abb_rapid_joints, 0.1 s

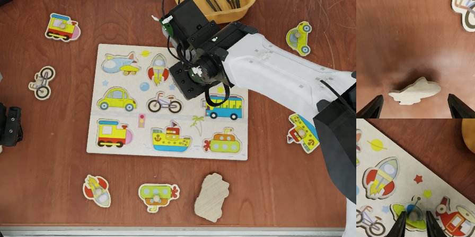R joints 40 115 79 -37 3 6, 340 -33 20, 25 14 -96, 55 -83 2, 29. L joints 9 84 46 -52 4 13, 220 329 32, 0 -6 -100, -6 -100 6, 88. Camera -2 5 850, 30 -1 -96, 0 -100 1
T_ROB_R: MoveAbsJ [40.4,114.9,78.9,-36.8,3.5,5.6], vmax, fine, tool0;
T_ROB_R: g_MoveTo 29.3;
T_ROB_L: MoveAbsJ [9.4,83.6,45.9,-52.3,3.6,12.9], vmax, fine, tool0;
T_ROB_L: g_MoveTo 87.5;

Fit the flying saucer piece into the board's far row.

T_ROB_R: MoveAbsJ [40.4,113.0,78.6,-37.1,2.8,5.4], vmax, fine, tool0;
T_ROB_R: g_MoveTo 29.9;
T_ROB_L: MoveAbsJ [9.1,85.0,44.5,-48.8,3.1,12.1], vmax, fine, tool0;
T_ROB_L: g_MoveTo 86.8;
